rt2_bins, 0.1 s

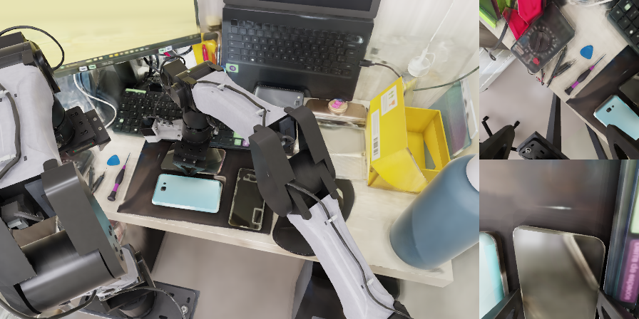R 322 201 14, -3 18 -98, 100 6 -1, 77. L 185 367 163, 14 15 -98, 71 -70 0, 92. Camera -119 -4 715, 54 12 -83, 21 -98 0

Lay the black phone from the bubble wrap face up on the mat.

0 128 127 134 127 129 128 45 128 128 128 128 128 128 0
